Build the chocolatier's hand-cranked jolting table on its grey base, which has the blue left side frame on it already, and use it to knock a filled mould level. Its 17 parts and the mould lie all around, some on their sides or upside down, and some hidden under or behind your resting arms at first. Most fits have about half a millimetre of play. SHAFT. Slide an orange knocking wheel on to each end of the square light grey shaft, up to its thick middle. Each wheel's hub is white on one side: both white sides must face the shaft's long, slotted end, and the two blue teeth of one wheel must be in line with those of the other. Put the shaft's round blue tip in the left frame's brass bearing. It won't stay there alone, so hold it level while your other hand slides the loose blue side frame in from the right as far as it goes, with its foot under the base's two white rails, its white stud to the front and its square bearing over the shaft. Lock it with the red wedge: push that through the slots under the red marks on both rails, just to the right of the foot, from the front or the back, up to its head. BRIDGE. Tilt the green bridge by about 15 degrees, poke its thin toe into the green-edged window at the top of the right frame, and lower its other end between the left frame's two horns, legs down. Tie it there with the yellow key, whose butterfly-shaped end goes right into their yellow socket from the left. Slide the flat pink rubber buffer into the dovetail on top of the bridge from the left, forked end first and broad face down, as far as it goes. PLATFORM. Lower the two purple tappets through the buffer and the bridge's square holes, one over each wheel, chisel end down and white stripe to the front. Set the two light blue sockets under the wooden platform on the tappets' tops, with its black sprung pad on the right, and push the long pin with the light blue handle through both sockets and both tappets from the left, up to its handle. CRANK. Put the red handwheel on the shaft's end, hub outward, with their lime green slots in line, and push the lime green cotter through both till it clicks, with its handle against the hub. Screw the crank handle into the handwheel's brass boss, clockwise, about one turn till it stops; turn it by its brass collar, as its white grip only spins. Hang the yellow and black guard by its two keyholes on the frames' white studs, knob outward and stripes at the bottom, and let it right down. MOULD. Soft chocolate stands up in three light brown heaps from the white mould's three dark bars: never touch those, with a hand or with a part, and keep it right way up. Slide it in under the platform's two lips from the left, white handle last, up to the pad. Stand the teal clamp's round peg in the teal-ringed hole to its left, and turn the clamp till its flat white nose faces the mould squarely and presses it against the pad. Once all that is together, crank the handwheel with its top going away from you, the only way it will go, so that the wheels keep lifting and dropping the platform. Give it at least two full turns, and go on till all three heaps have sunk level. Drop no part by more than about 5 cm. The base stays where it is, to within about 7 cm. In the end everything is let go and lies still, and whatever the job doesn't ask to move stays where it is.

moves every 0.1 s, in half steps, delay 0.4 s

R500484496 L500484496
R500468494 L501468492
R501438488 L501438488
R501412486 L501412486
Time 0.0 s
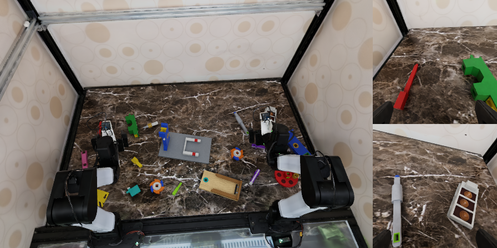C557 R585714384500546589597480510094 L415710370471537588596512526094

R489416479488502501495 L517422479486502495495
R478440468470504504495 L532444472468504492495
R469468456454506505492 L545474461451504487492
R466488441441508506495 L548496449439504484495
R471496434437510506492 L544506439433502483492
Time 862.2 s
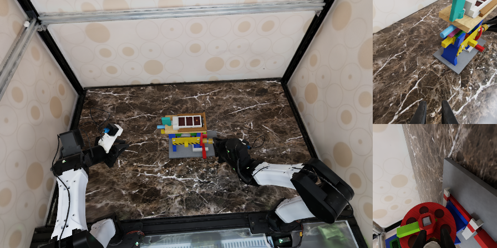C557 R529712364460548578501585448015 L443683344559552562573500431019

R459416535521488517500
R461410545523490518500
R464404554527492518500
R466410556525494518500
R466418554525494518500
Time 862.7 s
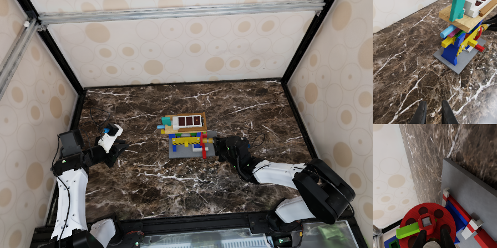C557 R529712365460550576502584446015 L443683344559552562573500431019

R468424554523494516500
R470430556521496516500
R474436554519496513500
R474442554519496511500
R476448552517496511500
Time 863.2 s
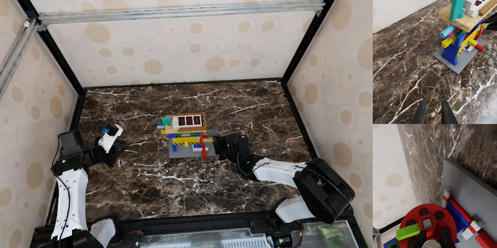C557 R529712366458552574504583444015 L443683344559552562573500431019

R476454552517496509500
R477452548517498509500
R475452546517496511500
R471450548517494511500
R467446548519492513500
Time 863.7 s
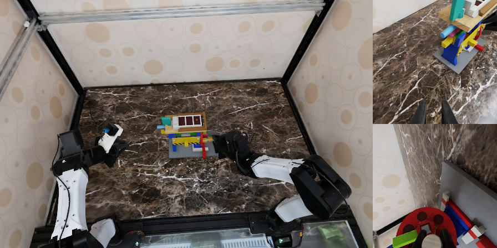C557 R528714368458555572505581442015 L443683344559552562573500431019

R463440548521492516500
R459430547525492518500
R457426547525490518500
R457424547527490518500
R459424547527490518500
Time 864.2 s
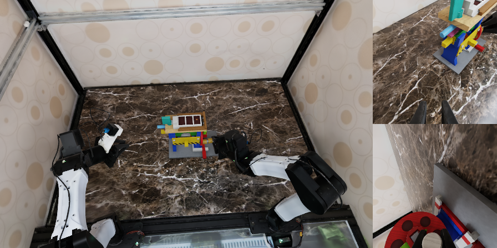C557 R529717368458558570507579439015 L443683344559552562573500431019

R459424547527492518500
R459424547527492518500
R459424547527492518500
R459424547527492518500
R459424547527492518500
R459424547527492518500
R455484511525488520500
R450542472525486522500
R448536470523484522500
R444528466511478515500
R444520466498474504500
R446516466494472502500
R452516467492474499500
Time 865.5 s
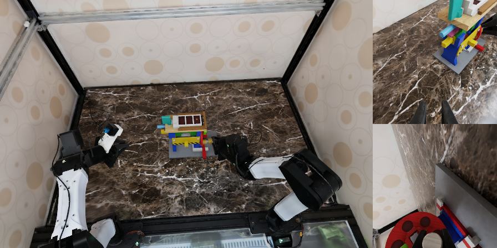C557 R528718368456543579498587451015 L443683344559552562573500431019

R456516469492476499500
R454508467494476502500
R450500464496474504500
R446490466500472506500
R440478468501470508500
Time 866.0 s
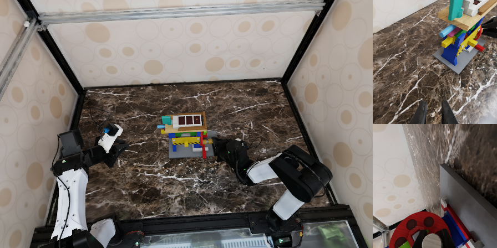C557 R528718368457541581496588453015 L443683344559552562573500431019

R440470472503472510500
R440462474505472510500
R440458476507472513500
R437456478509472513500
R437454480509472513500
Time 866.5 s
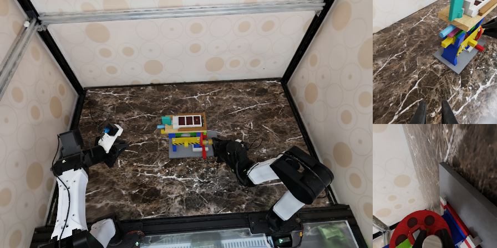C557 R528717367458541581496588453015 L443683344559552562573500431019

R437448482511474515500
R437442484513474517500
R437438486513474517500
R437432490515474519500
R436426492517476519500
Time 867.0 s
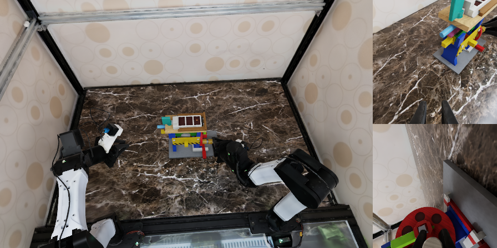C557 R528715366458540581495588454015 L443683344559552562573500431019

R438424494517476521500
R438418498519478521500
R436418498519476521500
R438418498519476521500
R440424496515478519500
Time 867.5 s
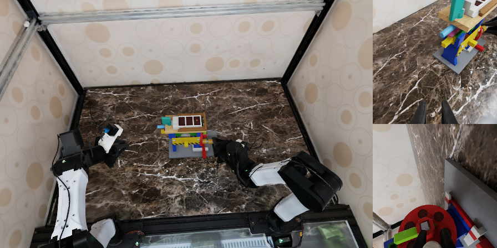C557 R528714365459541581496589454015 L443683344559552562573500431019

R444432494513478517500
R449450488507478513500
R455468483501478508500
R461486477496478504500
R466504474490478497500
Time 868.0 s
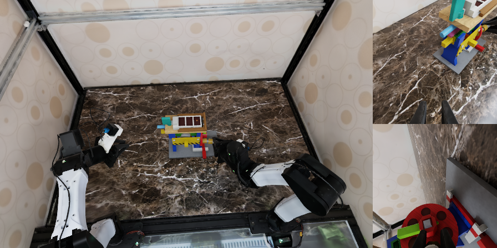C557 R529713365459541581496588453015 L443683344559552562573500431019

R466504476492478499500
R465502478494478500500
R465502478494478500500
R465502478494478500500
R465502480494478502500
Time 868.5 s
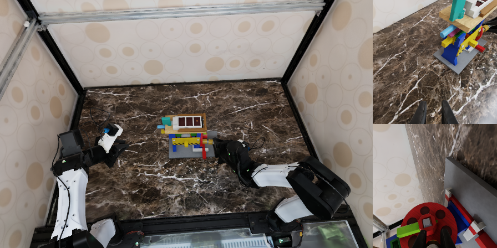C557 R529713364459544580498587451015 L443683344559552562573500431019

R463502479496478502500
R463502479496478502500
R463502479496478502500
R459478489502480506500
R452452497509480513500
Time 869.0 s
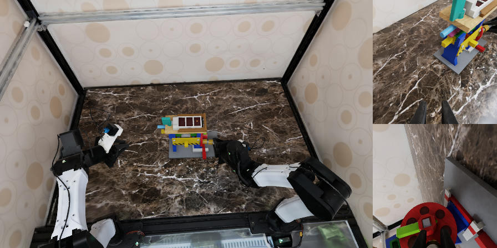C557 R529713363459544580498587451015 L443683344559552562573500431019

R447426508517482519500
R442398520526484526500
R444394522526484526500
R446390524526486526500
R448388528526486524500
R450386531526486524500
R449386535528486524500
R451384537528488524500
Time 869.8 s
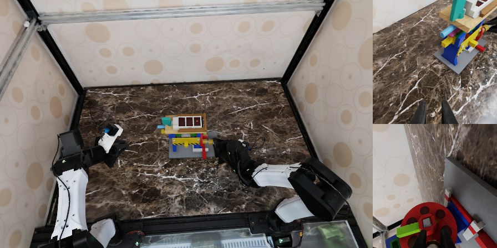C557 R529713364459545579499587450015 L443683344559552562573500431019

R453386539528488524500
R455388539526488524500
R457400535523486522500
R458412531519484517500
R458416533519486517500
